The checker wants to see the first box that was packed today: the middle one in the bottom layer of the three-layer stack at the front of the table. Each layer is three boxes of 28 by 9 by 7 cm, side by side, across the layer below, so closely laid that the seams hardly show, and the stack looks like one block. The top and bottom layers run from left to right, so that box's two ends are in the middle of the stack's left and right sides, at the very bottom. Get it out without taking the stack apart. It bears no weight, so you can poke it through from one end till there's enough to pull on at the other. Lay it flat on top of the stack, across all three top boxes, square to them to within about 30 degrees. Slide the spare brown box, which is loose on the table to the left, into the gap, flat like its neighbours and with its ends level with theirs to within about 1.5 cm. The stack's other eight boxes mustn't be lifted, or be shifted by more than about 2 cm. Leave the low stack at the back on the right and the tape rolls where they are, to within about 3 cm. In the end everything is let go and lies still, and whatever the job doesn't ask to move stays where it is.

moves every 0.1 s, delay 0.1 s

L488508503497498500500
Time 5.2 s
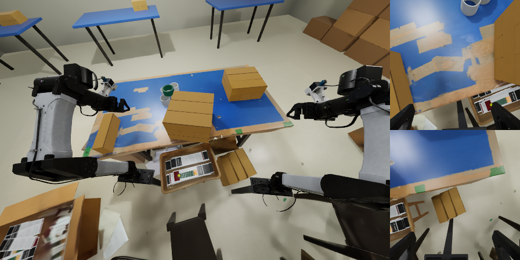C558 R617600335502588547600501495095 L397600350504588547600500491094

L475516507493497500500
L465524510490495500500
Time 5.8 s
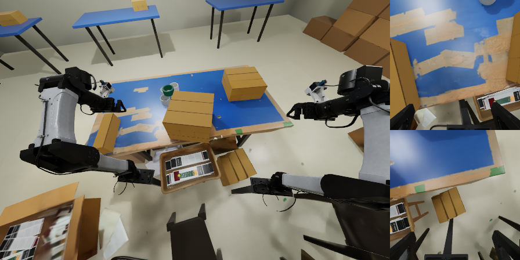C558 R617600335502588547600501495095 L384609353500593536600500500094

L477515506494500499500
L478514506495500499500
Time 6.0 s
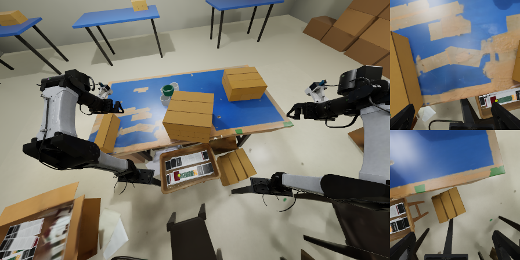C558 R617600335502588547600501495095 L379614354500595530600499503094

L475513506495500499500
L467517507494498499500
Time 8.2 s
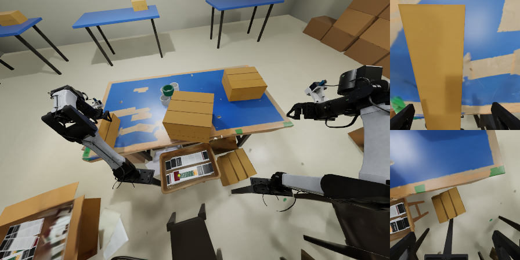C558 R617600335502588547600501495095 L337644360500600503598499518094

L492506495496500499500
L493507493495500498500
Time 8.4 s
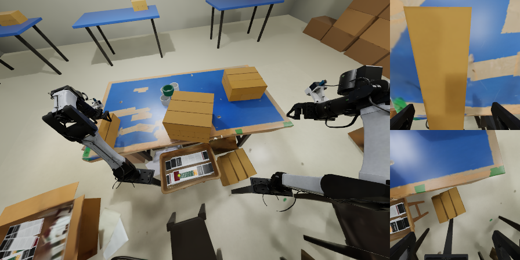C558 R617600335502588547600501495095 L335645360499600503598500519094

L493508493495500498500
L496506493495500498500
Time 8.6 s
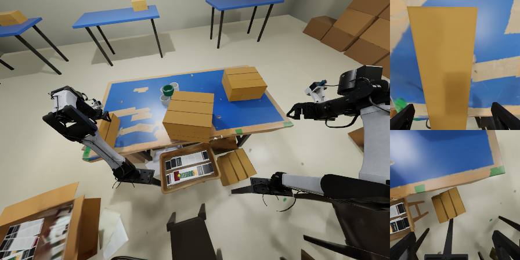C558 R617600335502588547600501495095 L334645360499600503598500519094

L500505491495500498500
L501502492496500498500
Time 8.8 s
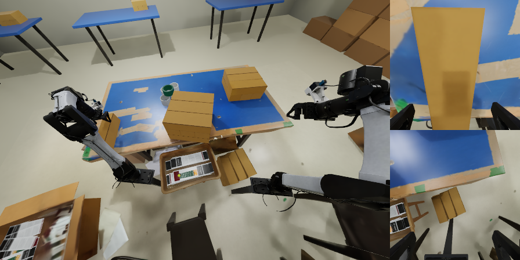C558 R617600335502588547600501495095 L333646360499600502598500519094

L501501492496500498500
L502501492496500497500
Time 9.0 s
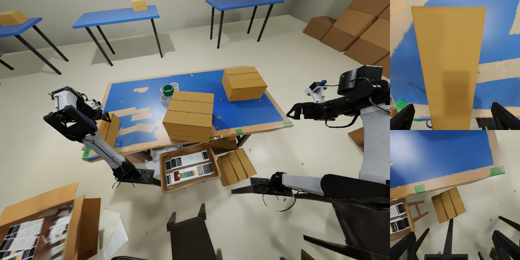C558 R617600335502588547600501495095 L333646360499600502598501519094

L502501492496500498500
L502502493497500498500
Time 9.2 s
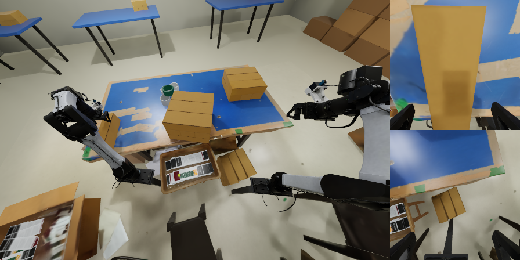C558 R617600335502588547600501495095 L333646360500600501598500520094

L502502494497501498500
L501502496
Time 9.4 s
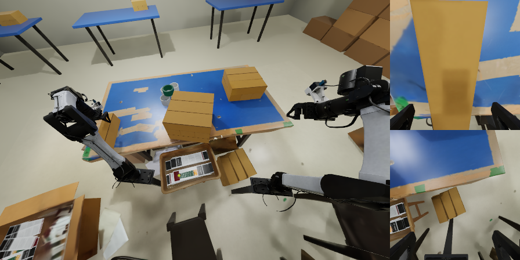C558 R617600335502588547600501495095 L333646359500600500598500520094

L501502498
hold
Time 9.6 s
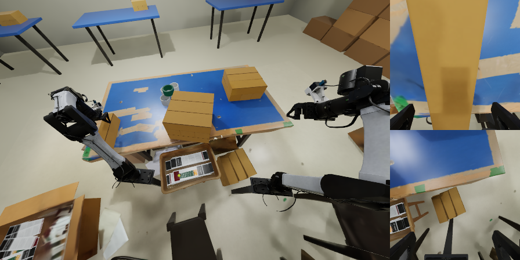C558 R617600335502588547600501495095 L334647358502600498598499519094

hold
hold
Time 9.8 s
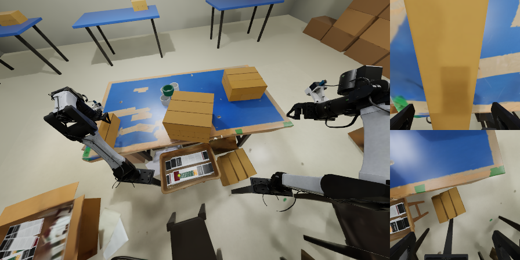C558 R617600335502588547600501495095 L334647358502600498598499519094

hold
L495498501501499501500
L490498500
L491509500
L496523499
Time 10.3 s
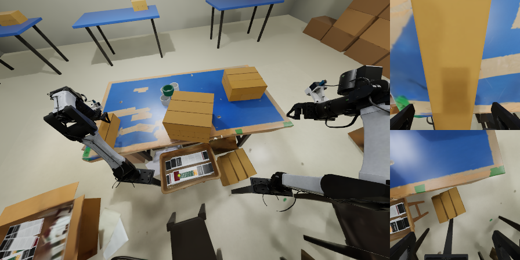C558 R617600335502588547600501495095 L332646358501600499598500519094

L500535500
L501539502
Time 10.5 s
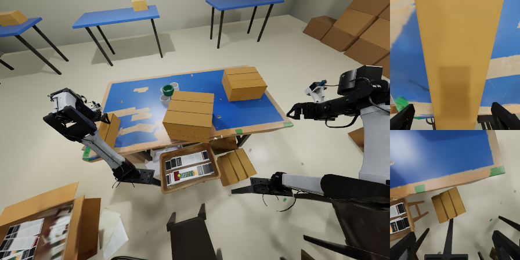C558 R617600335502588547600501495095 L332650357502600497598499520094

L498528507504501503500
L497521509504501503500
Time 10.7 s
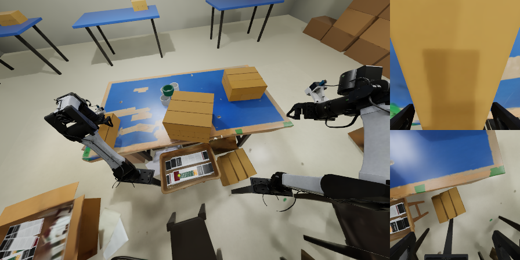C558 R617600335502588547600501495095 L333656356504600495598497520094

L497508509505501504500
L498500509504501503500
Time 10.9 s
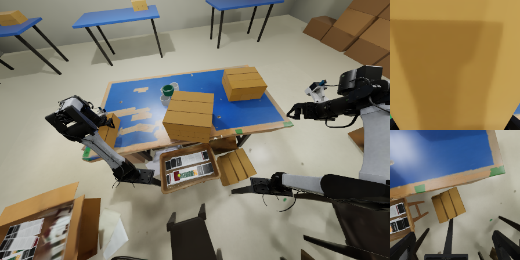C558 R617600335502588547600501495095 L333660356503600496598498520094

L500499506503500502460
L500497504503500502460
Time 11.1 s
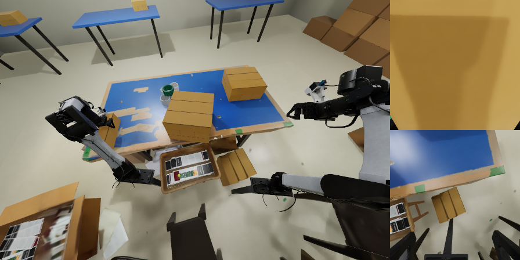C558 R617600335502588547600501495095 L332660357502600497598498520075

L500497504502500502460
L500497504502500502460
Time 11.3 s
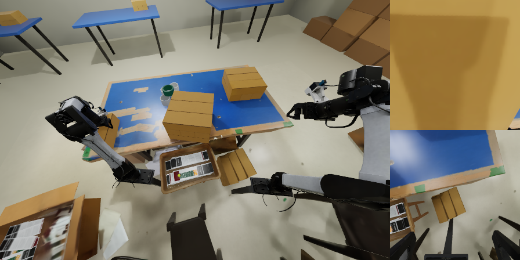C558 R617600335502588547600501495095 L332660357503600497598498520064

L500497504502500502460
L499497503502500502460
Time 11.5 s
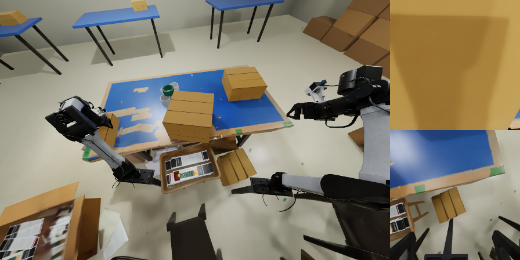C558 R617600335502588547600501495095 L332660357503600497598498520064

L500477503504498502490
L500457503506497502490
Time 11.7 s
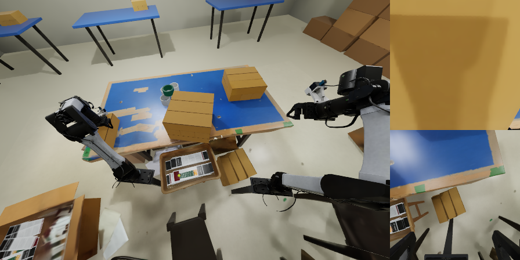C558 R617600335502588547600501495095 L332660357502600497598498520064

L508449505510492500490
L517442507515486498490
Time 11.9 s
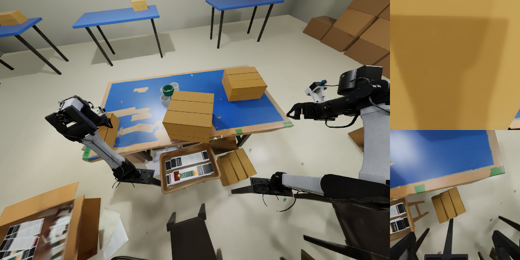C558 R617600335502588547600501495095 L332659358502600499598499521064

L530446508517483494490
L539454508518481490490
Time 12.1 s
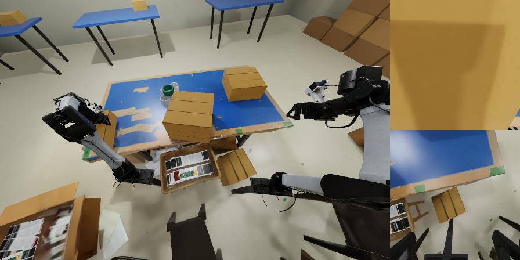C558 R617600335502588547600501495095 L333652359500600506596498527064

L544465512518481487490
L546471518518481486490
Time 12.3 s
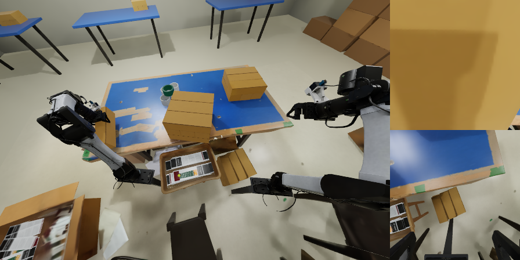C558 R617600335502588547600501495095 L338646359503599513593493535064

L546472525520481485490
L544471529521481485490
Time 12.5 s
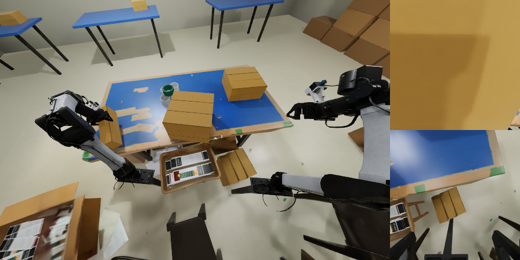C558 R617600335502588547600501495095 L345644360508598519589485543064

L542470531523481485490
L541470532523482484490
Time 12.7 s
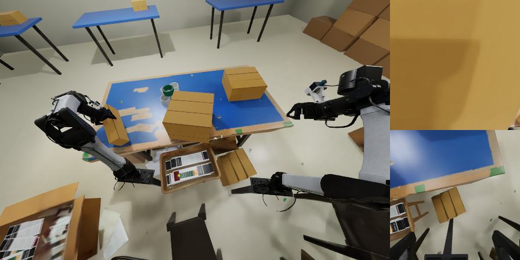C558 R617600335502588547600501495095 L351643363511596526584477549064

L541470533523482483490
L540470535524483483490
